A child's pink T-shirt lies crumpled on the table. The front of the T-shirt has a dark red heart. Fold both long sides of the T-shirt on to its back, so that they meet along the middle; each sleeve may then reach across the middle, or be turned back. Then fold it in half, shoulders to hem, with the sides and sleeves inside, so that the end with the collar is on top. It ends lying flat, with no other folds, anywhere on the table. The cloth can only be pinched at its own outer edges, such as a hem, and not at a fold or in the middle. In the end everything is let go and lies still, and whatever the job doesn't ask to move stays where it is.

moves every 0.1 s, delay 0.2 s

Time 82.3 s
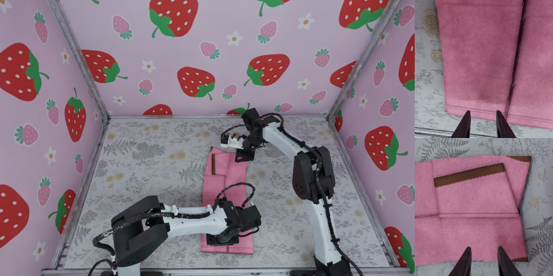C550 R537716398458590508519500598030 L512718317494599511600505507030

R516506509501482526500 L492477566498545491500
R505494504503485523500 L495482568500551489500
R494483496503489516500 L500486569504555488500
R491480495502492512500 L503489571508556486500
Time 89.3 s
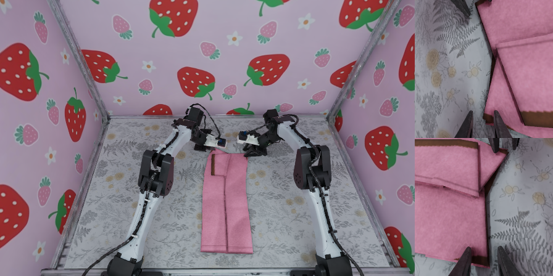C550 R546729410435576501500499600030 L513724420558580518475539411024

R502505499 L498504498
R502505499 L498504498
R502499499 L498504498
R502494499 L498505498
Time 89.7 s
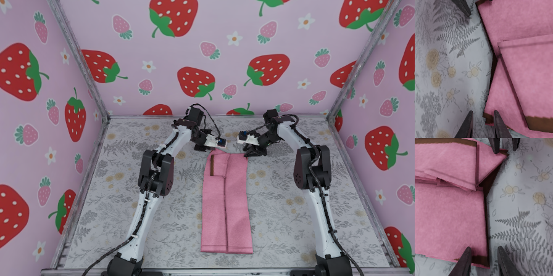C550 R546729410435576501500499600030 L513724420558580518475539411024

R502494500 L497505498
R502494500 L497505498
R501494501 L497505498
R501494501 L497505497
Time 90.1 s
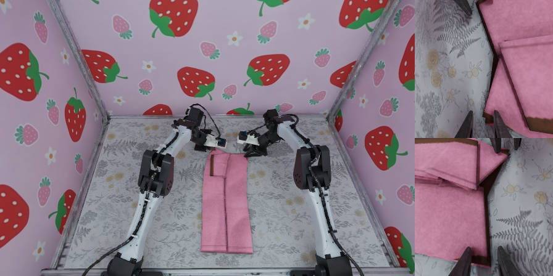C550 R546729409436576500500500600030 L513724420558579519475539411024

R501494502 L497505497
R501494502 L497505497
R501494502 L497505497
R500495502 L496505497498500502500
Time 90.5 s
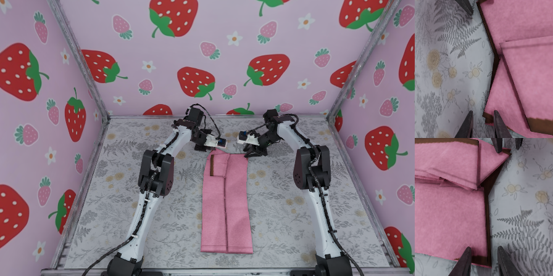C550 R546729409436577499500501600030 L514724420558579519475539411024

R500495502 L496505497498500502500
R500495502 L497505497498500502500
R500495502 L496505497498500502500
R500495502 L496505497
R500495502 L496505497
R500495502 L497505497
R500495501 L496505497
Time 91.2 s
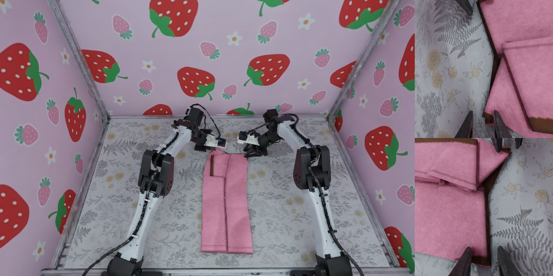C550 R546729409436577500500501600030 L514724420558579519475539411024

R500495501 L496505497
R500496501 L497505497
R500496501 L496505497
R499496501 L496505497
R499496501 L497505497
R499496501 L497505497
R500496501 L497505497
R500496501 L496505497
R499497501 L496505497
R499497500 L496505497
R499496500500500501470 L497506497498500502476
R499495500500500501470 L496507497498500502476
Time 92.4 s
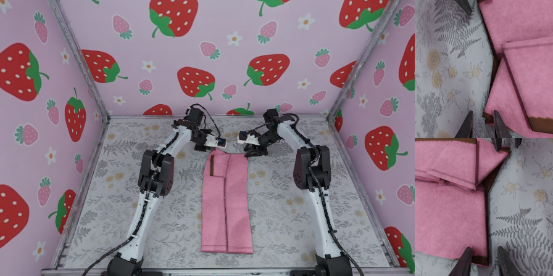C550 R547728410437578500500500600030 L514724420558579519475539411024

R499496500500500501489 L497506499499500502488
R498496500500500501489 L498505500500500502488
R498496500500500502489 L498505500500500502488
R498496500 L497505500
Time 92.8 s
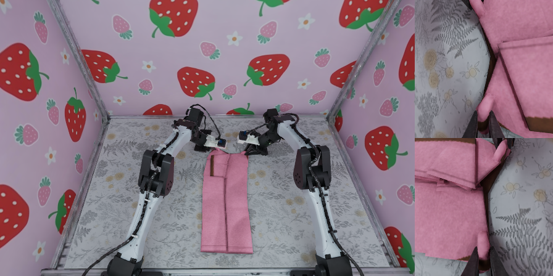C550 R547728410437578500500500600012 L513724419558580517475538411013

R499496500 L497505500
R498496500 L498505500
R498496500 L498505500
R497496500 L497505500
R498496500 L497505500
R498496500 L498505500
R498497500 L498505500
R498497500 L497505500
R499497500 L497505500
R499498500 L498505500
L498505500
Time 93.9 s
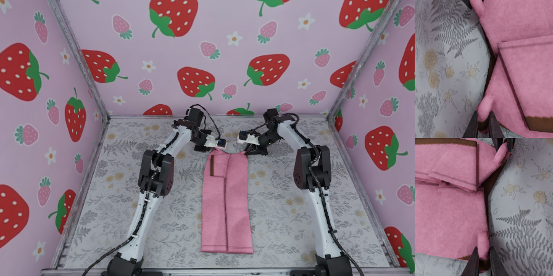C550 R546728409436577500500500600012 L513724419558580517475538411013

L498505500
L498505500
L498505500
R499494497502500499490 L496498497499499502490
R499488494504501498490 L495491493499498503490
R498473487508501494490 L492474484497497505490
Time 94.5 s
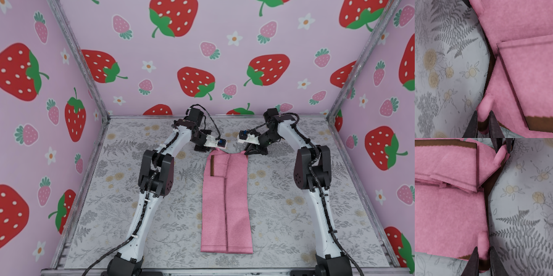C550 R546727409436577500500500600012 L513724419558580517475538411013

R497462483513501491490 L489456476496495507490
R496455480516501488490 L489437471496494507490
R497453480518502486490 L490418470499493506490
R499453481520502487490 L492408470505493504490
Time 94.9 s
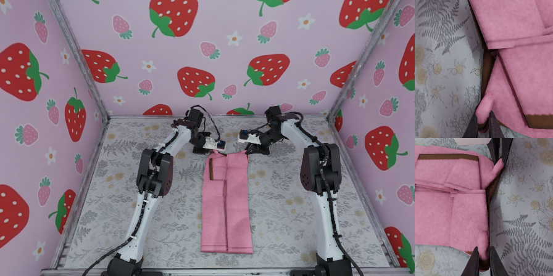C550 R545717403438579505499493600012 L510724413552584512476529407013

R502456479521503488490 L493406468510493501490
R503461475520502490490 L495409463515493498490
R503465474519501492490 L498412463520493496490
R503466474519500493490 L501413466525493494490
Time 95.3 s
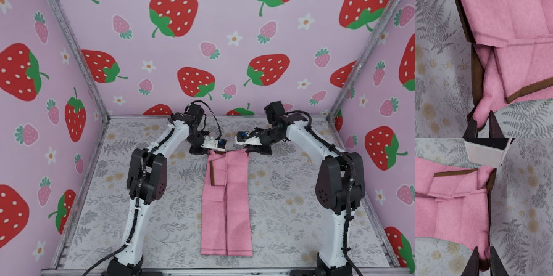C550 R543697392444581518495475597012 L506707399543590510479521405013

R503466474520500493490 L504412470528493492490
R503468472521500493490 L505415471530493491490
R502469470523500493490 L504418470531493490490
R503477466525502494490 L504426465534494490490
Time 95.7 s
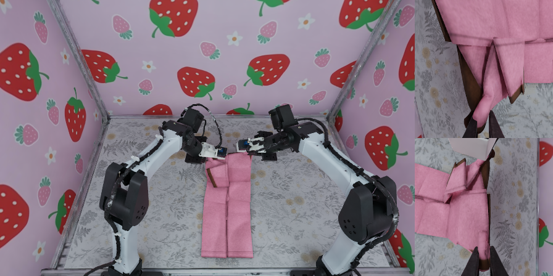C550 R542682378445578530490458590012 L504691381539589522483531407013

R504483463527503494490 L505432462536495490490
R504497464527504495490 L506447461537496489490
R504506468528506496490 L506458464538496488490
R503522473527508498490 L505476468537496487490
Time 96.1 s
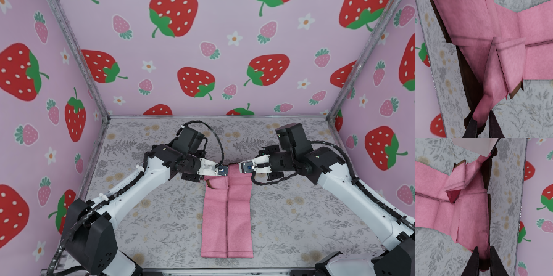C550 R541673359445571543483439578012 L503681362539583541483550415013

R503531476528509499490 L506485472537496486490
R502534480529510500490 L508490475538497484490
R502532482530511502490 L509489477538497482490
R502529484530512504490 L511487478538496480490
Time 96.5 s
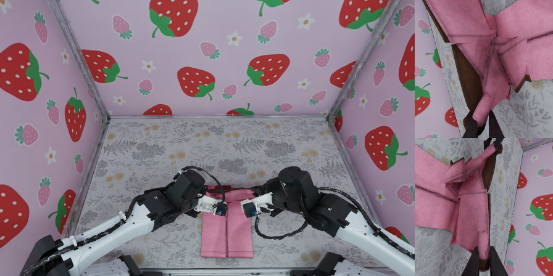C550 R541683339443562554476425562012 L501690342539573557477567430013

R503527484529514506490 L512485478537495477490
R504525483526516507490 L512485478533493475490
R506523482523518509490 L511486476530492473490
R508521484520521511490 L511485477523490472490
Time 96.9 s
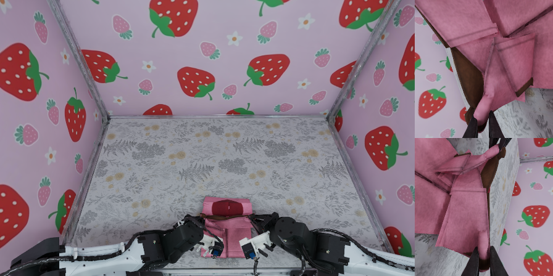C550 R539701324440551562470414541012 L501706326543557570468582453013

R509521485517522512490 L507495474515490475490
R510511493514522515490 L504497480507490478490
R510503498511520516490 L503497485502492480490
R509493506507517517490 L508489492498495480490
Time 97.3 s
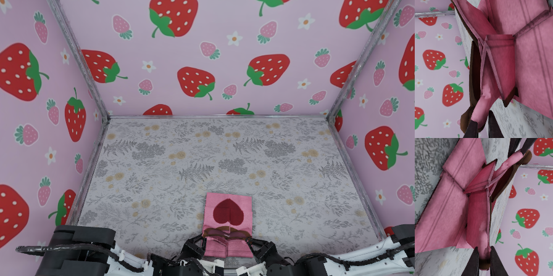C550 R538715312443543570466410527012 L502712315546534582475594475012

R509490509505514514490 L510487495496497482490
R508488511505511511490 L511486498496498485490
R508490510506509508490 L511486498496499486490
R508492509506508506490 L511486498497499487490
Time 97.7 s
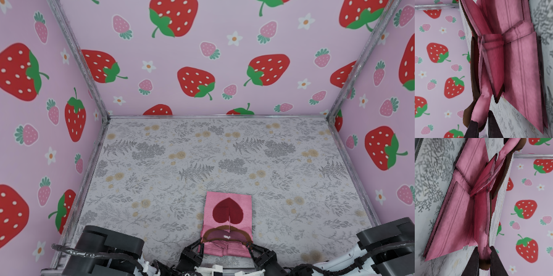C550 R539717310446536576476407527012 L500714313543529585482595476011

R509493509506508504490 L512486497497500488490
R508494508505507503490 L511486498497500489490
R507495507505506502490 L511488498498500490490
R506497506504505500490 L509490498498500492490
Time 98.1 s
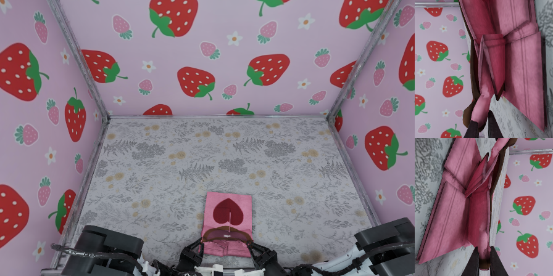C550 R539715311447533578482406527012 L500713313544529585485596475011

R505498504503503500490 L507494498499500495490
R503498502 L504497499
L502498499
hold
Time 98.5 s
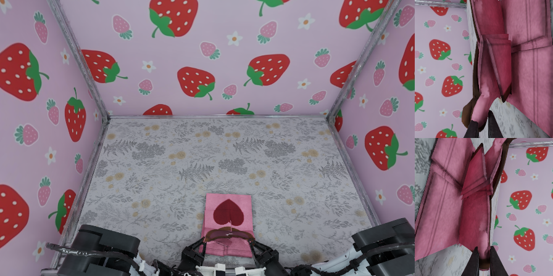C550 R540714313449529581484404525012 L502711312545527585492596474011

hold
hold
hold
hold
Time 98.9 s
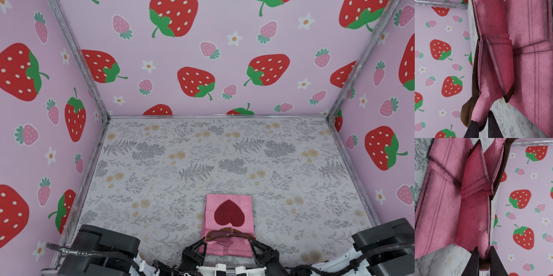C550 R541714313450529582484404524012 L503711312546527585493596473011

hold
hold
hold
hold
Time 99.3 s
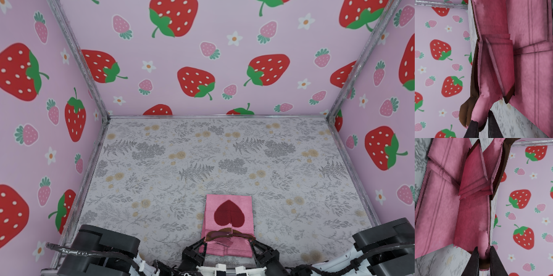C550 R540714313450529582485404524012 L503711312546527585493596473011

hold
hold
hold
hold
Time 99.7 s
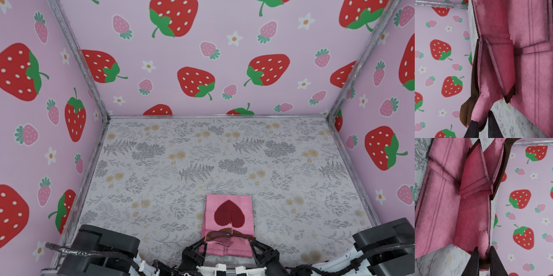C550 R541714313450529582484404524012 L503710312546527585493596473011

hold
hold
hold
R499501500500500499529 L500501501500500501529
R499501500500500499529 L500501500500500500529
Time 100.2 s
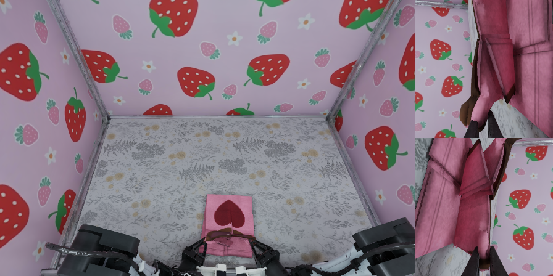C550 R541714313450529582484404524012 L503710312546527585493596473011

R499500500500500500522 L500501500500500500522
hold
hold
hold
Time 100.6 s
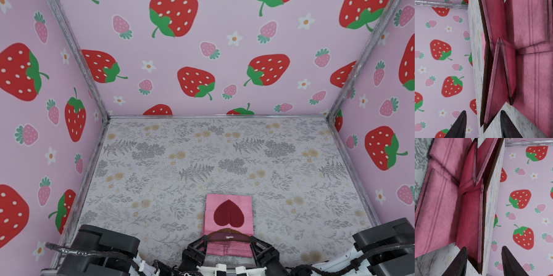C550 R541714313450529582484404524039 L503710312546527585493596473039

R500500498 L498500499
R501499496 L497500497
R503497492 L494497492
R506493490499501501500 L491495489
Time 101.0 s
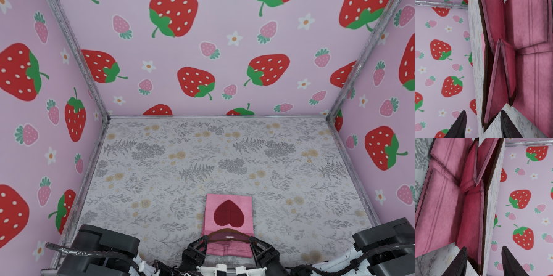C550 R541715313450529582483404524039 L503710312547527584494596473039

R510483489499503501500 L487485489500497502500
R516475491500506500500 L481480492500494505500
R525471500499511496500 L470476502496489510500
R534470510497516491500 L458477512493484516500
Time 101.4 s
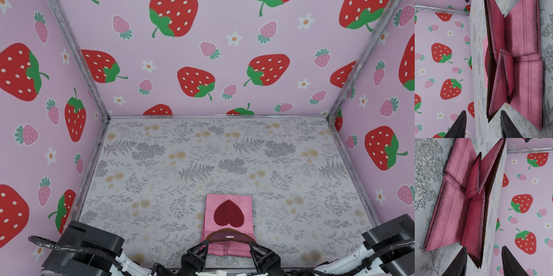C550 R540712307447532578484405528039 L504706306550528582497595470039

R545473524491524486500 L442484528486477522500
R552478531485528482500 L432486537477472525500
R558486536477532481500 L424490544468468523500
R560492534472532482500 L421497541462469521500
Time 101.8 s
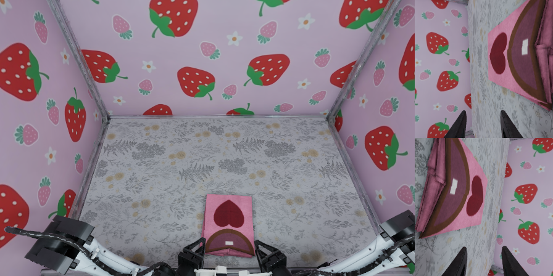C550 R544703307459541582486409539039 L499697308539538584499591459039

R559495531467530486500 L424505533459475515500
R556496527464527490500 L431507526456479509500
R552496524462523498500 L440504523457483497500
R546496522462520505500 L450501521459486487500
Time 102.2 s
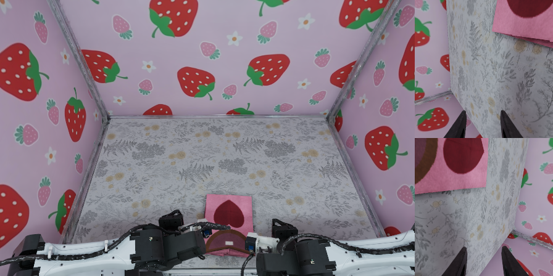C550 R561698321496565576501424565039 L477691327501567574518573434039

R541495521465516514500 L458498521466489476500
R535493522468514522500 L465497523472491468500
R530492524476511530500 L470495525482492462500
R526490527483511536500 L473490529492491458500
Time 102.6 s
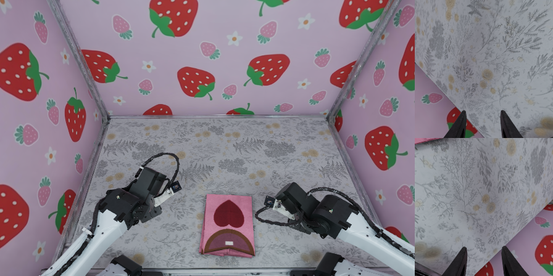C550 R581694331514587548535451580039 L453689340491589546553543427039

R523489530493510540500 L481487528501491459500
R521484535503511541500 L486484528506491462500
R516482535510510538500 L496485522508495470500
R512481535515509534500 L501485519510498477500
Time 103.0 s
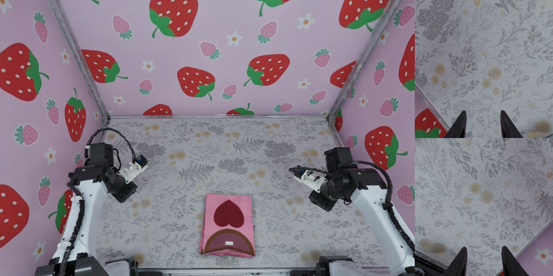C550 R597693341496595530568481570039 L436688350513592536579512440039

R504482529515505526500 L506487512508501484500
R500482524515503520500 L508489507506503489500
R494484517511500513500 L508491505504503492500
R493486511508499509500 L507492503504503494500
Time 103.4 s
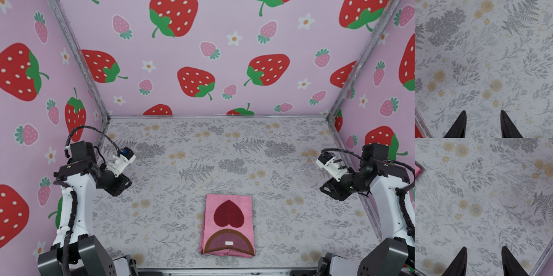C550 R604691349476588541582497557039 L433687355527586542584500446039

R493489507505498506500 L506493502503503495500
R494491505504498505500 L505494502503503495500
R496491505504499504500 L505495501503502496500
R496492504504499504500 L504497500501502497500
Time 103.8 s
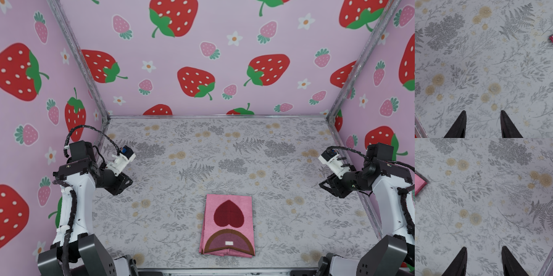C550 R604690352471584545582498557039 L434686356530585544584498446039

R497493503503499503500 L503499499
R498495502502499502500
R498497501
L500501498
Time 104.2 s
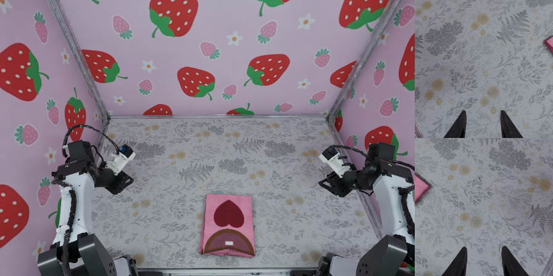C550 R603688353468582547582499557039 L435684357533583545583497444039

L500501498
hold
hold
hold
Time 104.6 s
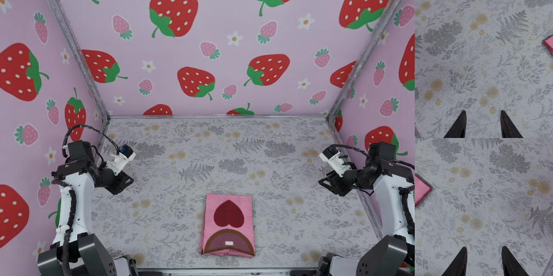C550 R603687353467581548582499557039 L435684356534583545583497444039

hold
hold
hold
hold
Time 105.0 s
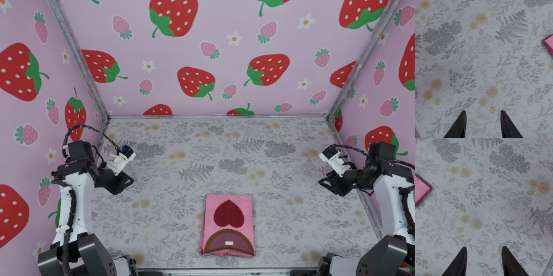C550 R603687353467581548582499558039 L435684356534583544583496444039

hold
hold
hold
hold
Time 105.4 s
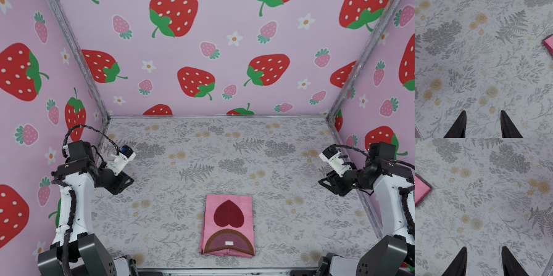C550 R603687353467581548582499558039 L435684356534583544583496444039

hold
hold
hold
hold
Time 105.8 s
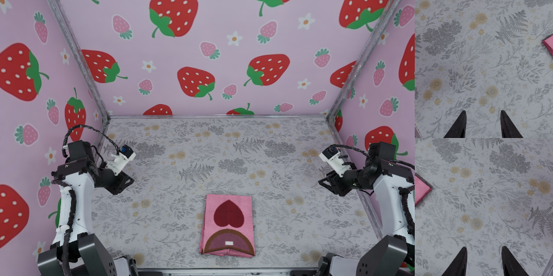C550 R603687353467581548582499558039 L435684356534583544583496444039

done
